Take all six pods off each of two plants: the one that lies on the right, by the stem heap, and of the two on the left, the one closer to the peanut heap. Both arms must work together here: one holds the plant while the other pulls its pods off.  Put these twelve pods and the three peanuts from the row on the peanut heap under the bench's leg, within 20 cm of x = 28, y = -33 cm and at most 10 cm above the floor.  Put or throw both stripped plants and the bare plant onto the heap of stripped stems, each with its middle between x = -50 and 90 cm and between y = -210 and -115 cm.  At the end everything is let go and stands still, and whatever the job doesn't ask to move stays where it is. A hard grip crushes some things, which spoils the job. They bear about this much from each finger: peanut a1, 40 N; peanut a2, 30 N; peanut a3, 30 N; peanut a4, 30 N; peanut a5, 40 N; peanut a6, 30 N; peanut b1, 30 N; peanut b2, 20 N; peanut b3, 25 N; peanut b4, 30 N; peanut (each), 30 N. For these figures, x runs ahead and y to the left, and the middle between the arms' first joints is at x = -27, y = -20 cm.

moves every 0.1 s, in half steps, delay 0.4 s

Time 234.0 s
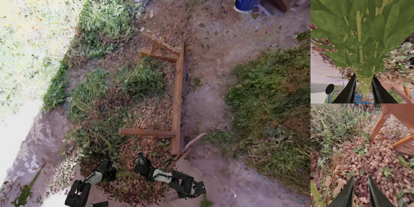C563 R470840303466570563591507541031 L423865277541591500497502600032

R518530399464512465500
R522536400464510463500
R522536398464510463500
R526532404466510466500
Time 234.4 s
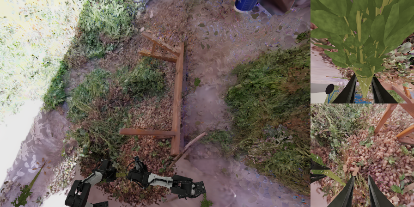C563 R464833291471577556593510535031 L423865277541591500497502600032

R533530427472508468500
R538530436476508469500
R537530444480506469500
R531528445481506472500
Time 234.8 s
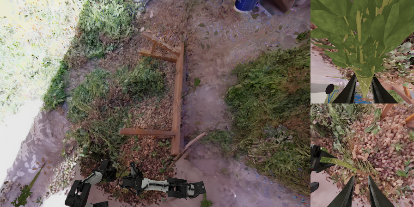C563 R458834278476586545595510530031 L423865277541591500497502600032

R531526447483504472500
R536524456485502474500
R537524462487502474500
R536524466487502474500
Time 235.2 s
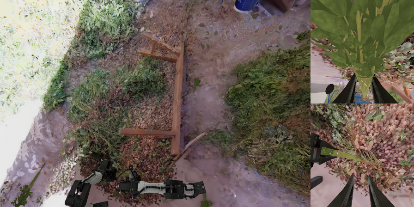C563 R457835271481591538596509527031 L423865277541591500497502600032

R534524466487502474500
R534522466489500474500
R536522466489500474500
R538520472491500477500
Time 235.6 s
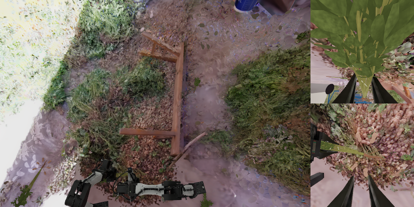C563 R455836266484593533597508525031 L423865277541591500497502600032

R539520479493500477500
R540520483495500477500
R540520485495498477500
R538520484495498477500
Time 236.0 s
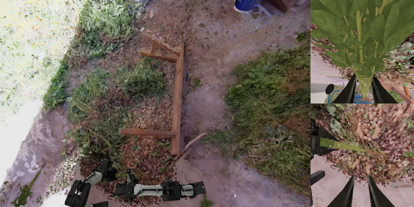C563 R454836263485594530597508523031 L423865277541591500497502600032

R538520484495498477500
R536516486496498479500
R531510492498498484500
R523502497499500490500
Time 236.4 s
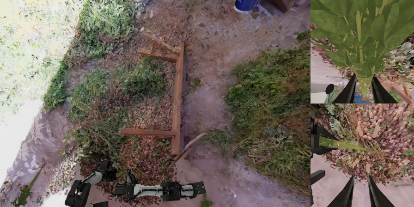C563 R454836262486595529597507523031 L423865277541591500497502600031

R514500500
R506500501
hold
hold
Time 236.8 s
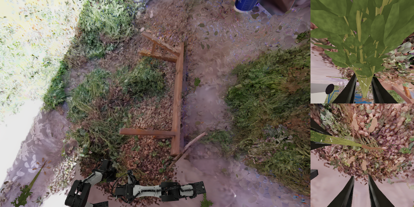C563 R458839260493596527597501524031 L423865277541591500497502600031

hold
hold
R498508504
R497516506
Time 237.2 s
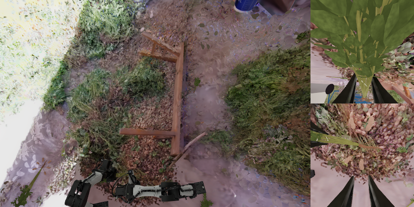C563 R459839260495596527597498524031 L423865277541591500497502600031

R498540514
R497564522500502500500
R499576524500502500495
R499574526500502500495
R497556524
R494538519
R494528513
R497524512
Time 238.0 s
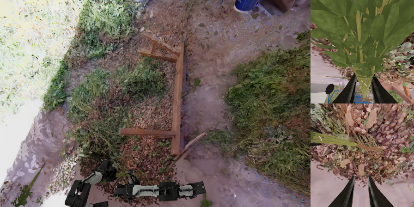C563 R459846261497596527597497523028 L423865277541591500497502600031

R501522512
R505520511
R505518511500496498495
R507516511500496498495
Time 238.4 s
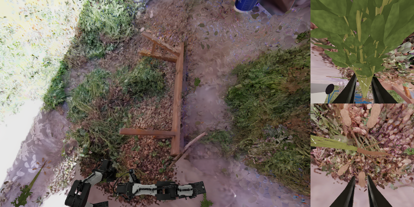C563 R459850263496596527598498521027 L423865277541591500497502600031

R505516511500496498494
R505514509500498500494
R502508504500498500494
R500504502500500500494
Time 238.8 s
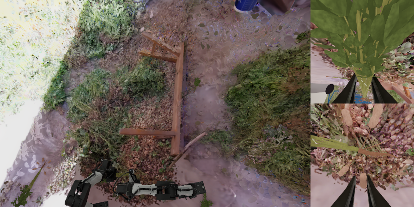C563 R458851263495596527598499521025 L423865277541591500497502600031

R498500500500500502494
hold
hold
hold
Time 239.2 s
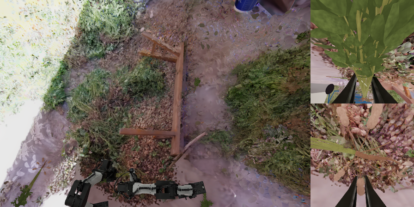C563 R459853264496596527597498523015 L423865277541591500497502600031

hold
R501498494
R503496490
R506496481
R509494475
R511492475
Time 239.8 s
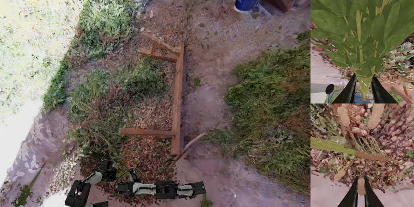C563 R459853264496596527597498523012 L423865277541591500497502600031

R514490469
R514490469
R516488466
R516486464
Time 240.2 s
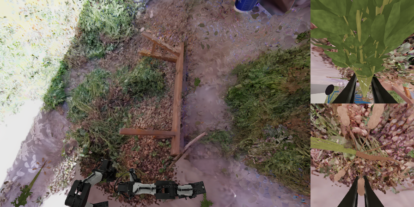C563 R459854264495596527597499522012 L423865277540592500497501600031

R516484464
R516484466
R513480475
R507476489 L496502503
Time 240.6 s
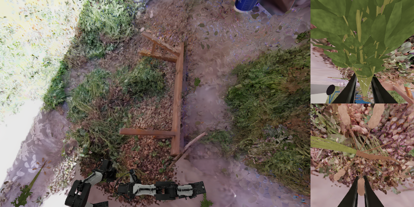C563 R459854263495596528598499522012 L423865277540592499499501600031

R507474493 L496502503
R507474493 L496502503
R507474493 L496502503
R505474493 L496502503
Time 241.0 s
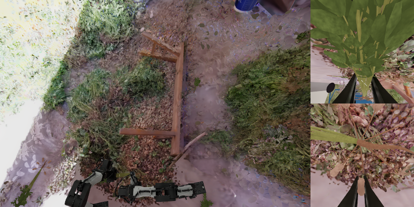C563 R460856259495596527597498524012 L424864276542591499498502600031

R503476492 L496502503
R501484494 L496502503
R500494498 L496502502
hold
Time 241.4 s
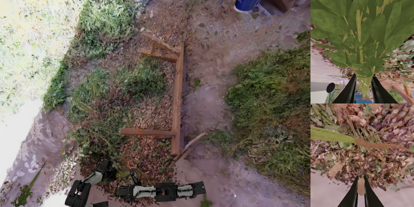C563 R461855259496596527597498522012 L424864276542591499498502600031

hold
hold
hold
R505494507504498500500
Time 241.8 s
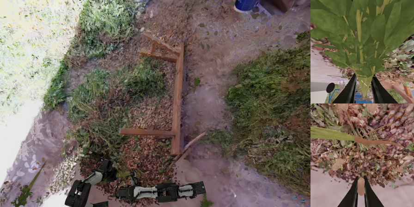C563 R461852258496596527598498522012 L424864276542591499497502600031

R512488514508498503500
R528474532515494506500
R536458549525492511500
R532450566534488518500
R525448578540486521500
R521458589543486523500
R518464599546486522500
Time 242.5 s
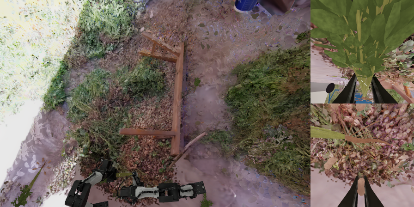C563 R465852258497596527598497522012 L424864277542591499497502600031

R514472602548486522500
R505472605547486524500 L504500498
R501476607547486524500 L504500498
R497478608547484524500 L504500498
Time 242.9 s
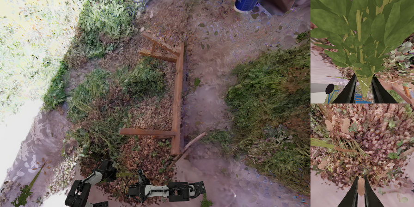C563 R476845267489591541596499528012 L423865277541591500497502600031

R491482610547484526500 L504500498
R486484611545486526500 L504500498
R481484610545486526500 L504500498
R475482610545486528500
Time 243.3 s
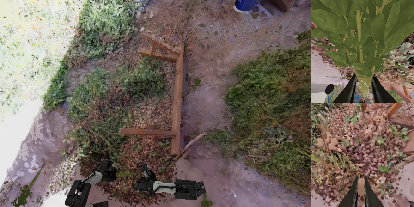C563 R483844278483583553595499532012 L423865277540591500497502600031

R475486610543486525500
R477494608542488523500
R479502606538488521500
R480502600536486520500
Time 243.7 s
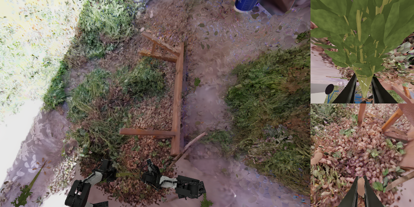C563 R489848292475574563593499538012 L423865277540591500497502600031

R478498600534484522500
R478496598534484522500
R482494597532484522500
R484490595530484520500
